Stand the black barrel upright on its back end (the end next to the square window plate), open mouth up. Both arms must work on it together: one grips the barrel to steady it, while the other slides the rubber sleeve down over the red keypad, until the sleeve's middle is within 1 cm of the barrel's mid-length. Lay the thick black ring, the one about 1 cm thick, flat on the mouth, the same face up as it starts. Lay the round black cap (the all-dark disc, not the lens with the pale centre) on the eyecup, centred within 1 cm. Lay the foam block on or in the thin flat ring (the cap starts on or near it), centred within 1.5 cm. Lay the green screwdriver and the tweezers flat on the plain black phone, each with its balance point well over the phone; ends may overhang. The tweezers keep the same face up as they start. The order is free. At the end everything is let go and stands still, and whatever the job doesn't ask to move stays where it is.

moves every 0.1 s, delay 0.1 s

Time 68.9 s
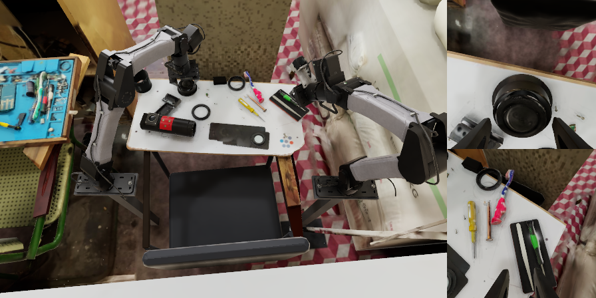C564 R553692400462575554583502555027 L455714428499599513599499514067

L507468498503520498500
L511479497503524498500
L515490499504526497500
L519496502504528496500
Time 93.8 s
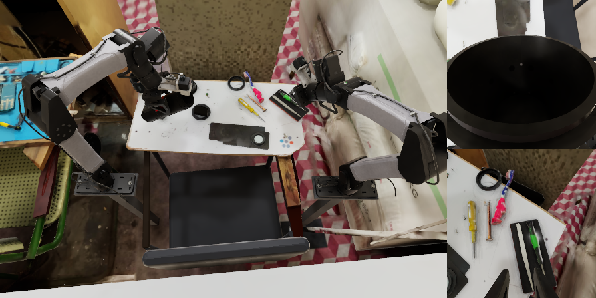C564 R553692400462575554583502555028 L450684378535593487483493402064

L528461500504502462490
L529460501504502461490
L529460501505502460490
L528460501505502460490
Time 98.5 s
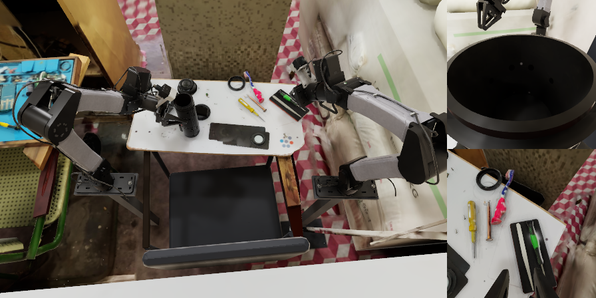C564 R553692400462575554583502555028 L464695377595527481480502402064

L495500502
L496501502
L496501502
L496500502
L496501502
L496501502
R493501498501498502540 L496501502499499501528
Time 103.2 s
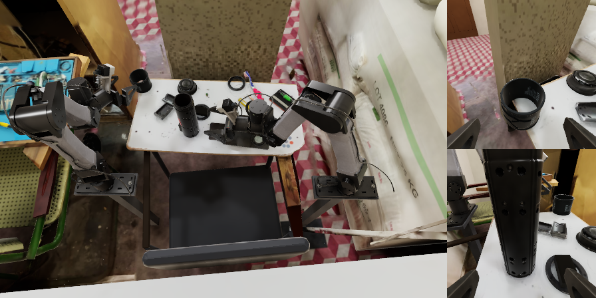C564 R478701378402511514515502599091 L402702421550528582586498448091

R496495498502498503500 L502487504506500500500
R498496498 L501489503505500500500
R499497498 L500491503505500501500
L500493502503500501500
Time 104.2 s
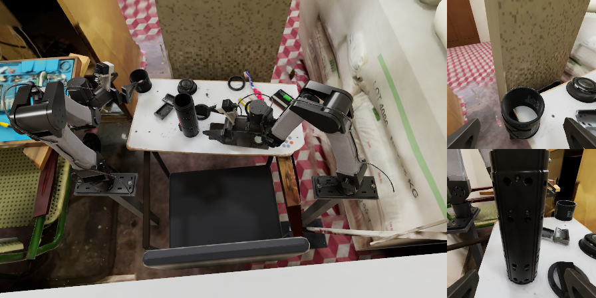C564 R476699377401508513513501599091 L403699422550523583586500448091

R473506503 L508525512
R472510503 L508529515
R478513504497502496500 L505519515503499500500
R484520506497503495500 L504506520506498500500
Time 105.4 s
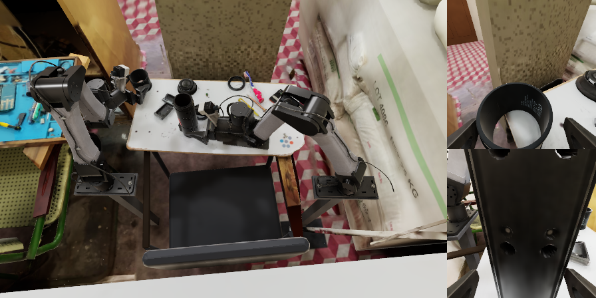C564 R461704378401505510509499600091 L410712431551524583585501448091

R499516505498503496500 L501502511
R500513504498503497500 L500502509
R500509504498504497500 L499501507
R500507504498503497500 L499502506
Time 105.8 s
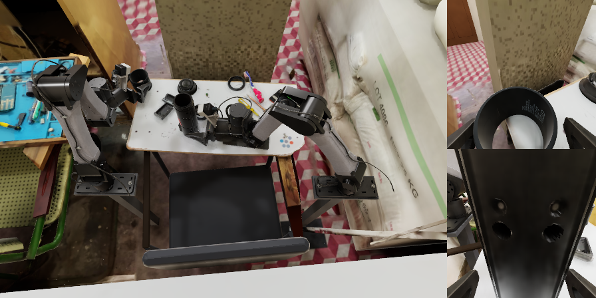C564 R461706378401506509509500600091 L411712432550524583585501448091

R500507505498503498500 L499502505
R501507505498503498500 L499502505
R501507505498503497500 L499501504
R501507503498502498500 L500499503
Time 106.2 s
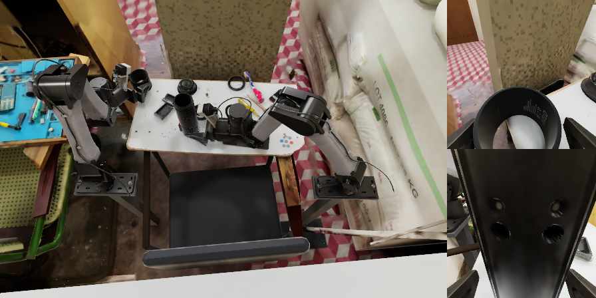C564 R461706378401506511511499599091 L411713433550524583586500448091

R501506502498502498500 L500498502
R501504501
R501503500
R500502499
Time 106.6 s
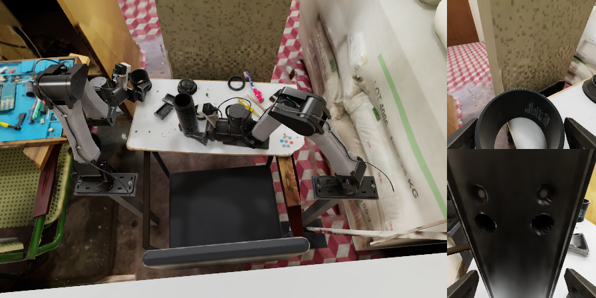C564 R461708379401508513513500599091 L411713434550523584586501449091

R500502499
hold
hold
hold
R500500499500499500460 L500501500500501500460
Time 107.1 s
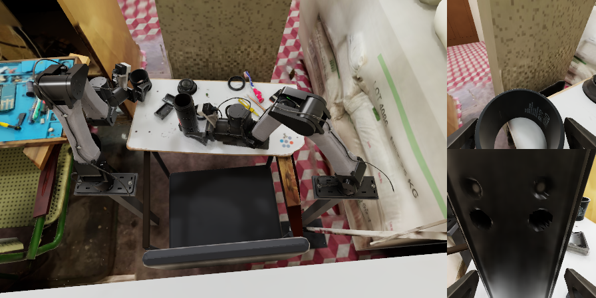C564 R461708379401508513513501599091 L411713434550523584586501449091

R500500499500499500460 L500501500500501500460
R500500499500499500460 L500500499500501500460
R500500499501499500460 L500501499500500500460
R500500499501499500460 L500501499500500500460
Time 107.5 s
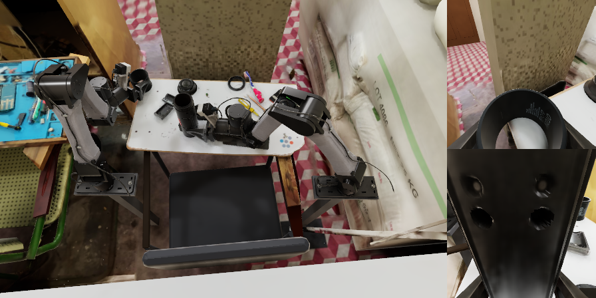C564 R461708379401508513513501599064 L410713434549523584586501449073

R500500499500499500460
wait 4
R500501500 L500488499
R500502500 L500476499
R500502500 L502461497499501500490
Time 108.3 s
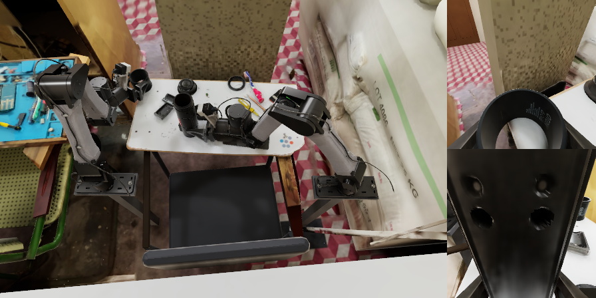C564 R461708379401508513513501599064 L410712434549523584586501449073

R500503500 L503450496499502501490
R500502500 L505450495497503502490
R500502500 L507457493494505502490
R500502500 L510461492492506503490
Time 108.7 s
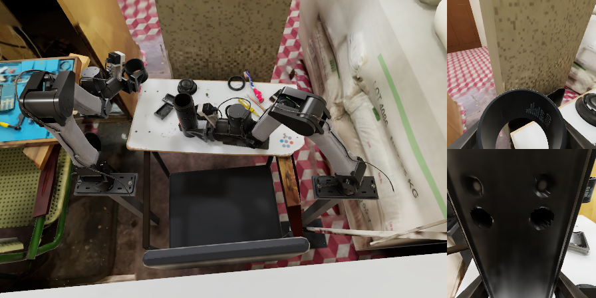C564 R461708379401508513513501599064 L410696434549521584586503449073

R500502500 L512462490491507504490
R500502500 L511475490492507503490
R500502500 L511474489493507503490
R500502500 L511473487492507503490
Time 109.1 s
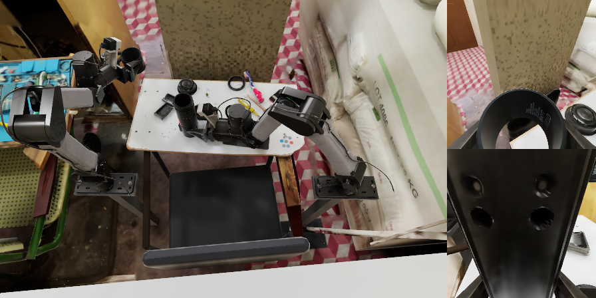C564 R461708379401508513513501599064 L412684434552525582584502446073

R500502499 L513460486494508504490
R501502499 L512461488498507504490
R501502500 L516464483497507504490
R501502500 L519470478494508504490
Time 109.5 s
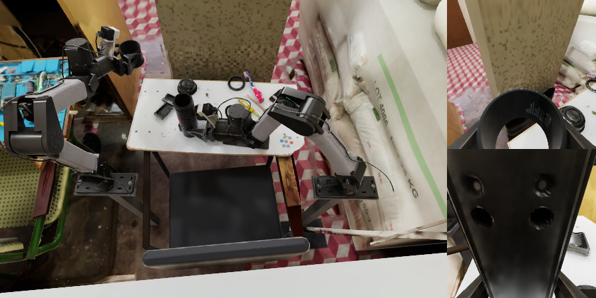C564 R461708379401508513513501599064 L414674432554529579582502442073

R501502499 L522464476493508504490
R501502499 L516466480497506503490
R501502499 L520470476497506504490
R501502500 L523477471495506504490
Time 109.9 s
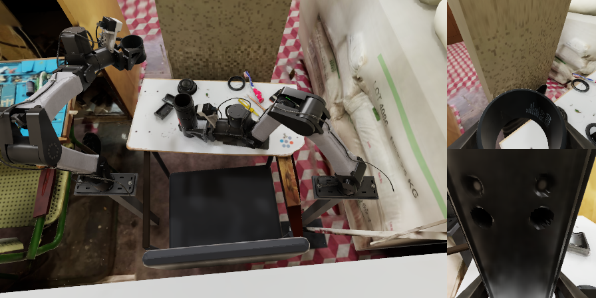C564 R461708379401508513513501599064 L420665428558534574578502437073

R501502499 L529473468495507505490
R501502499 L519474474498504504490
R501502499 L518477473499503505490
R501502500 L520484470498502505490
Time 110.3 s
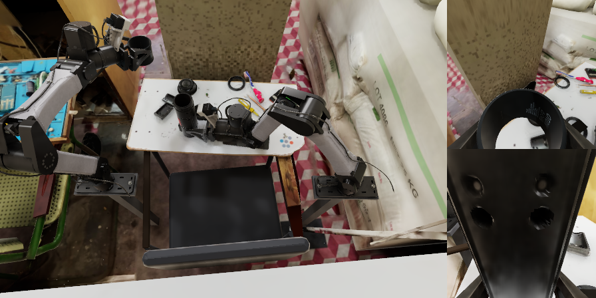C564 R461708379401508513513501599064 L429660421563539567573500432073

R501502500 L528484466497503505490
R501502499 L519482473499502504490
R501502499 L516482474499500503490
R501502499 L518484473499500503490
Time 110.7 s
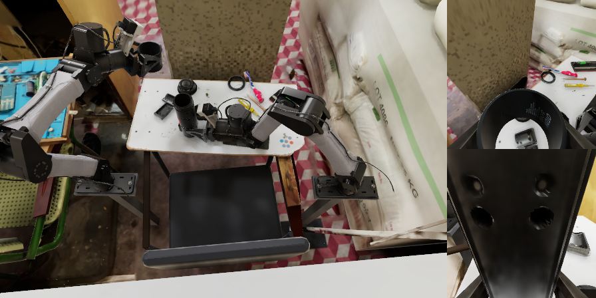C564 R461708379401508513513501599064 L438658412565544562569501427073

R501502500 L526484467498501503490
R501502499 L517482474
R500502499 L514481476500498502490
R501502499 L515482475499498502490
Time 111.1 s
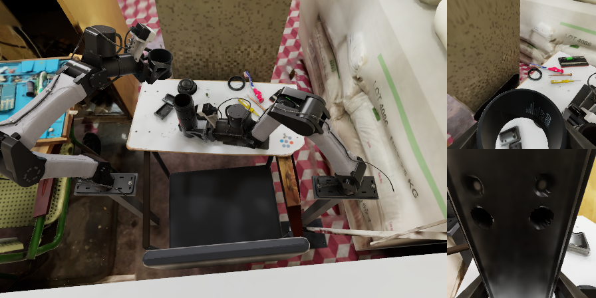C564 R461708379401508512513501599064 L447658404566548557565501424073

R501502500 L524482469499500502490
L515482476
R501502499 L512482478500498501490
R501502499 L513483477499498502490
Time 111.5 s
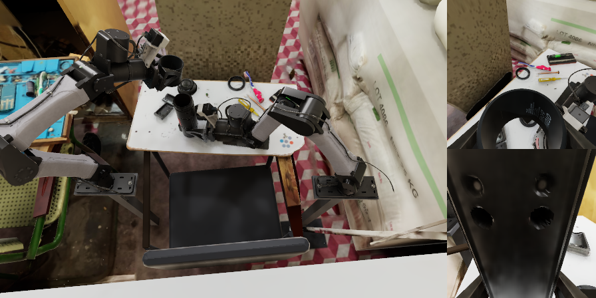C564 R461708379401508512513501599064 L456657396568551553561501421073

L520481472499499502490
L515483478
L509495485498497502490
L505503490498496502490
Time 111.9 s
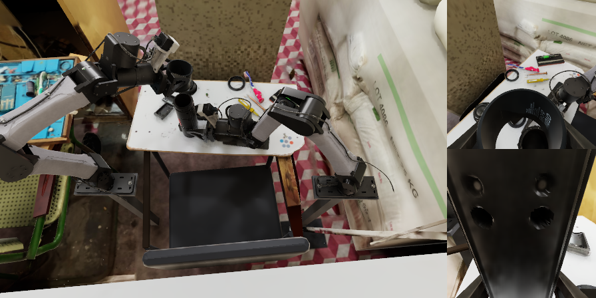C564 R461708379401508512513501599064 L464653387569552550558501418073

L506505489498497502490
L505504490
L500502494499497501490
L497505498500497501490
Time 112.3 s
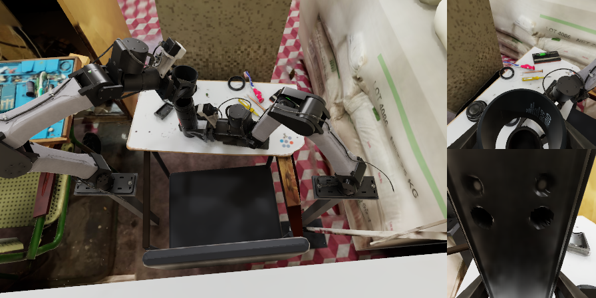C564 R461708379401508512513501599064 L468655384569554548557500418073

L494507500500497501490
L495511500
L495510500
L496506500
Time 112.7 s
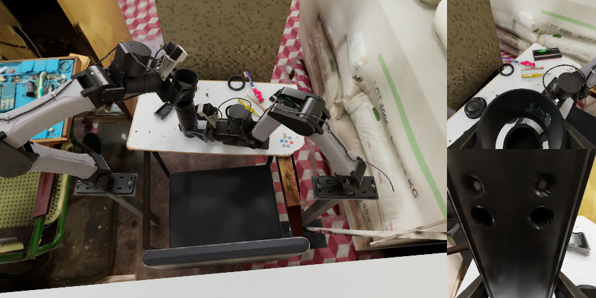C564 R461708379401508512513501599064 L467658383567556548558500419073

L497503501502498498490
L497498501503498498490
L497495501503498498490
L497493501503498498490
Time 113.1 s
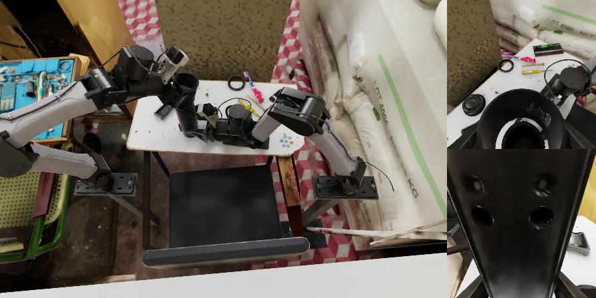C564 R461708379401508512513501599064 L467661383566558547558500419073

L497493500503498498490
L497493500503498498490
L497493500503498498490
L497494500502499498490
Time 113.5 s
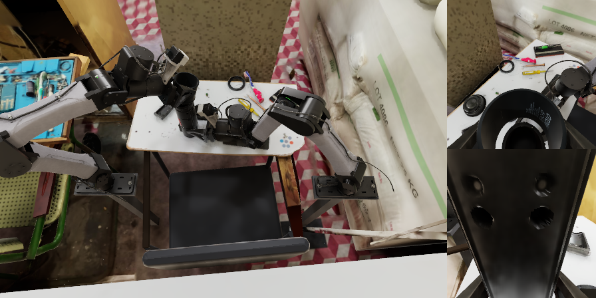C564 R461708379401508512513501599064 L467661384566557548559501419073

L497493499502499498490
L498494499
L499496500
hold
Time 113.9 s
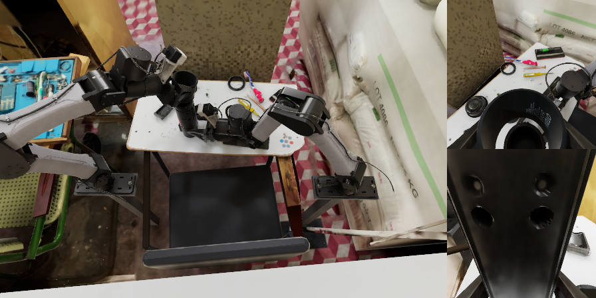C564 R461708379401508512513501599064 L467659384567555550560501420073

hold
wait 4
L500505500496498498490
L500509501493495495490
L500511500494496495490
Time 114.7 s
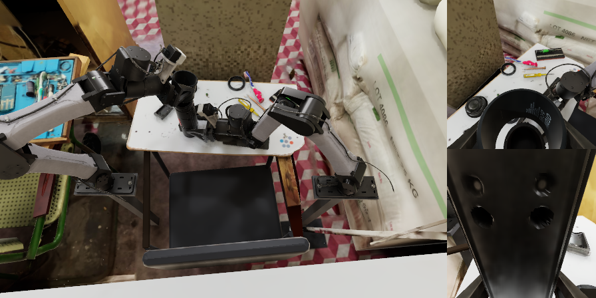C564 R461708379401508512513501599064 L466661384567555550561498421073

L500510500496497496490
L500506500499499497490
L499502499
L498500498
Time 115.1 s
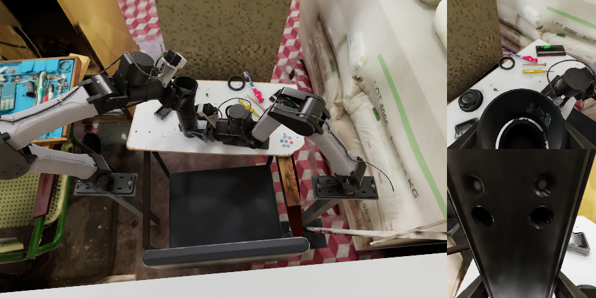C564 R461708379401508512513501599064 L466666383566557549563495422073

L497499497
L496499497501500497490
L495500496501500497490
L494502495503500495490
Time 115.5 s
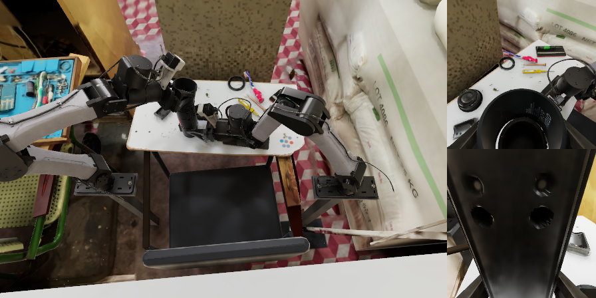C564 R461708379401508512512501599064 L465666383567554550563494422073

L494503494505500493490
L494505494508501491490
L495506495510501491490
L496508495511502492490
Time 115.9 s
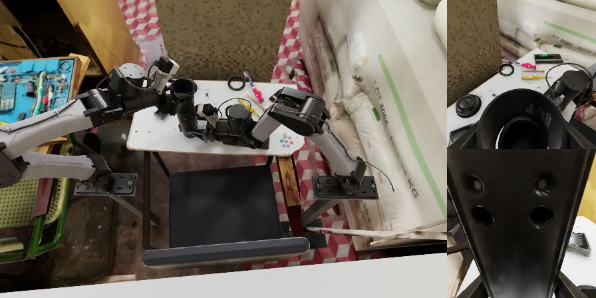C564 R461708379401508512512500599064 L464666382573542554562493422073

L497509495512502493490
L498511495513502495490
L499511495514502496490
L500508497511502499490
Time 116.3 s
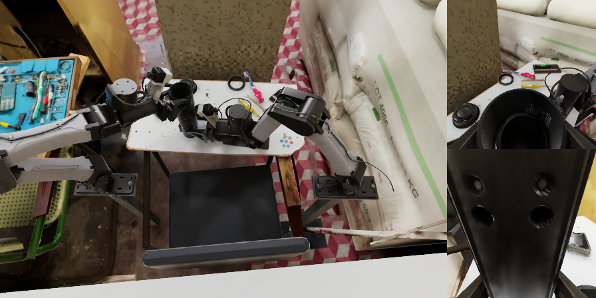C564 R461708379401507512512501599064 L463669380576530557561495421073

L500506499508502500490
L500504500505501500490
L500506500504501500490
L500507500504501500490
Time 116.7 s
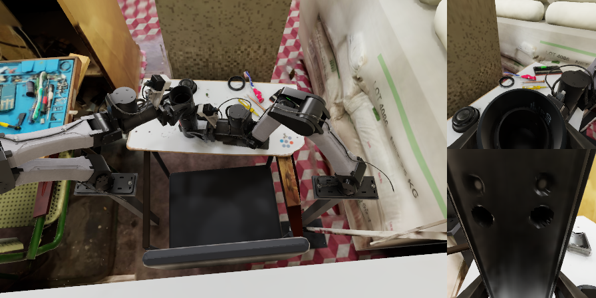C564 R461708379401507512512501599064 L463672380577525558560499420073

L500507500503501501490
L501506500503501502490
L501506501502501502490
L501505501501501503490
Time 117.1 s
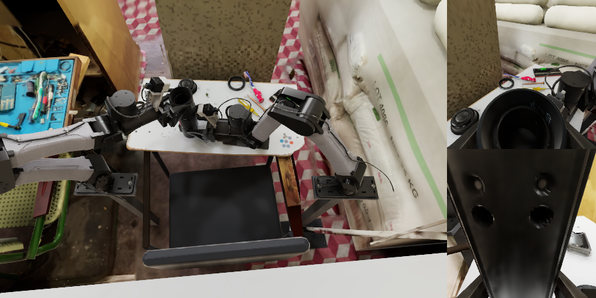C564 R461708379401507512512501599064 L463672380578522558560499420073

L501505501501501503490
L501505501501501503490
L501505501501501503490
L501504501
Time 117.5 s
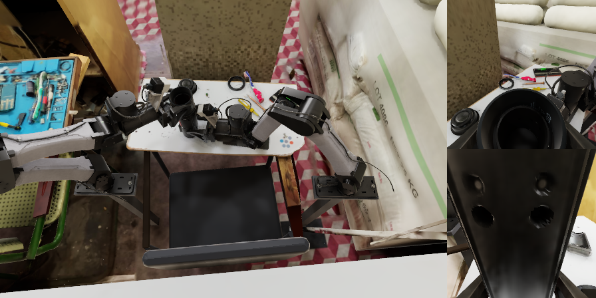C564 R461708379401507512512501599064 L463673380578522558560499420073

L500502500
hold
L500501500500500501509
hold
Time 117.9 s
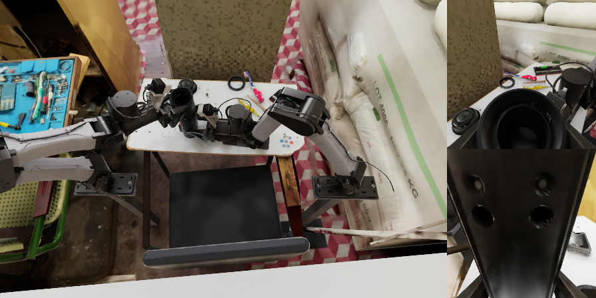C564 R461708379401507512512501599064 L463674380578523558560501420073

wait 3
L499508500
L499515499
L499522499
L500522500
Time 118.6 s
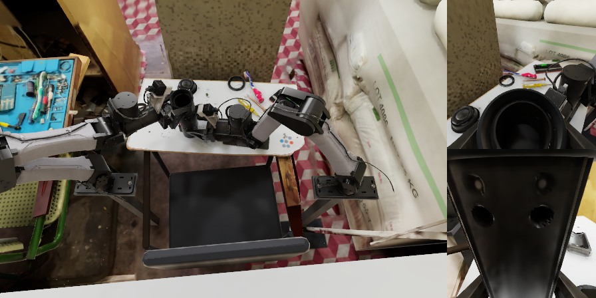C564 R461708379401507512512501599064 L463676380578524558559501420073

L500523500
L500521501
L500519501
L500518501502499497500
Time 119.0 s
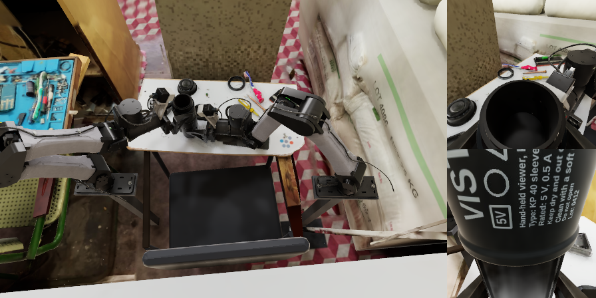C564 R461708378401507512512500599064 L463685379578526557559502419073

L500510500502500497500
L500507501502499497500
L500505501502499497500
L500508501501499497500
